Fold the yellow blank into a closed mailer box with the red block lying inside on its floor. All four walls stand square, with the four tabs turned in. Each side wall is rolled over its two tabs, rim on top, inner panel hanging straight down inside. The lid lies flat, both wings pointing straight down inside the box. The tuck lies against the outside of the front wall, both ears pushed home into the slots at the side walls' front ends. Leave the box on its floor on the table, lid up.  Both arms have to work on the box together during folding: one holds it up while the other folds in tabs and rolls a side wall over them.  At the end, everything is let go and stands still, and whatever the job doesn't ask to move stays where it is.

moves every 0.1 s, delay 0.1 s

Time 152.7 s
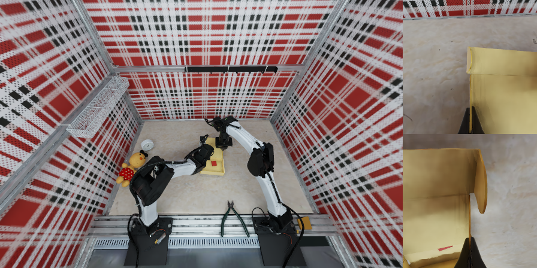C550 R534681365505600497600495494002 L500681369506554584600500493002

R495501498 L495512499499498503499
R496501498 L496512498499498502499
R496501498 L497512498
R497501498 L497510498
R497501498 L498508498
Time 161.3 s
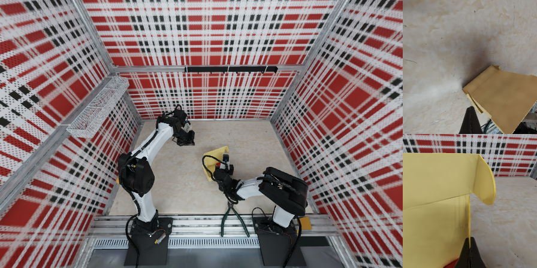C550 R534677348512520597599496488002 L488657360549586512587451494000

R494493498510498502499 L501499502
R495494498510498501499 L501499502
R495494498509497501499 L501499502
R495494498509497501499 L501499502
R495494499506497500499 L501499502
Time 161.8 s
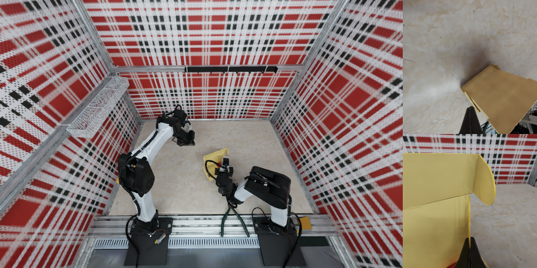C550 R534677347512508599599498488002 L488657360550586512587451494000

R495493500504498500499 L501499502
R494493500502498499499 L500499502
R494494500 L500499502
R494494500
R494494500
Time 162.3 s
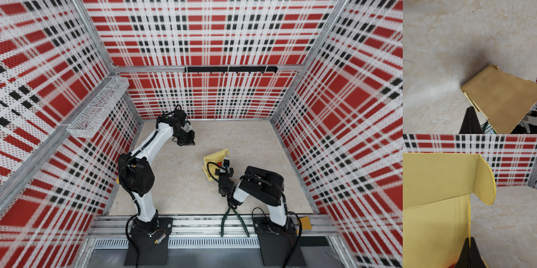C550 R534677346512505599599499488002 L488656360550586512587450494000

R494494500
R494494500
R494494500
R494494500
R494494500
R494494500
R495495501
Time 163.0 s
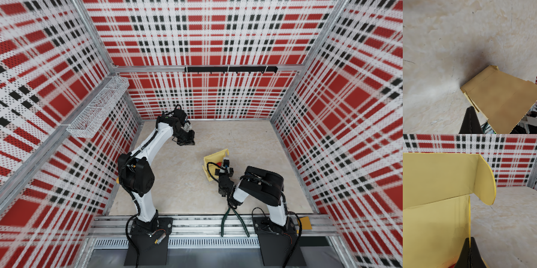C550 R534677346512505599599499488002 L488656360550586513586450494000

R495495501
R495495501
R495496501
R495496501
R495496501
R495496501
R495496501
R495496501
R496496501
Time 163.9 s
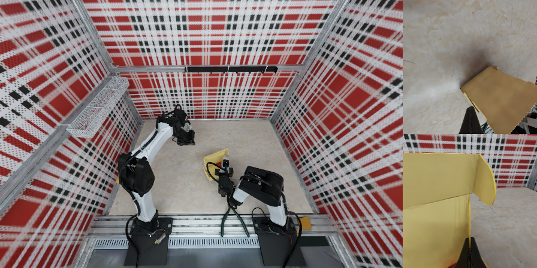C550 R533677346512504599599497488002 L488656360550586513587450494000

R496496501
R497497500
R497497500
R497497500
R497497500
R497497500 L497506487501499500500
R497497500 L494512474502498499500
R498497500 L491517460503497499500
R498497500 L494504469505497498500
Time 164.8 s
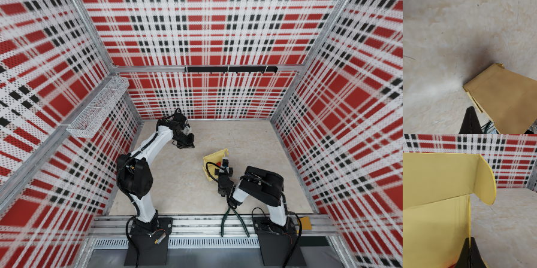C550 R533676346512504599599497488002 L486662355550586511587451496000

R499498500 L497497474509497497500
R499498500 L499502474510496497500
R499498500 L497513463507496497500
R499498501 L499509471506497498500
R499498501 L502507475508496497500
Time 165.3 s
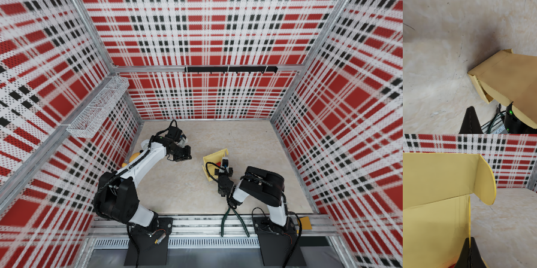C550 R533676346512505599599496488002 L483667341552584516585448497000

R499498500 L504510474509495496500
R499498501 L504516464508495496500
R499498501 L503510473507495496500
R499498500 L508508479508494494500
R499498500 L513512479508493492500
